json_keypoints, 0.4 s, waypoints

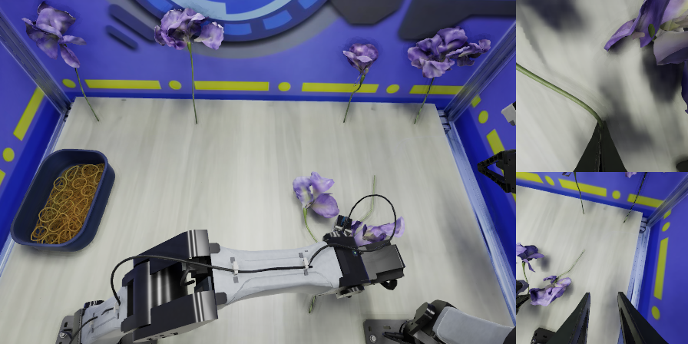R 274 -417 235, 55 15 -82, 25 -97 0, 37. L 131 -136 17, 23 -7 -97, -35 -94 -2, 3. Camera -11 5 702, 50 1 -87, 1 -100 0
{"right": {"points": [207.7, -434.4, 333.6, 266.5, -389.2, 235.0, 280.8, -444.7, 234.7]}, "left": {"points": [102.9, -127.9, 133.6, 127.0, -146.6, 17.0, 134.9, -125.2, 17.4]}}

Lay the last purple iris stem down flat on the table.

{"right": {"points": [207.8, -434.4, 333.7, 266.4, -388.7, 235.1, 280.9, -445.3, 234.8]}, "left": {"points": [104.1, -128.4, 185.0, 130.2, -148.8, 69.3, 137.1, -130.0, 69.2]}}
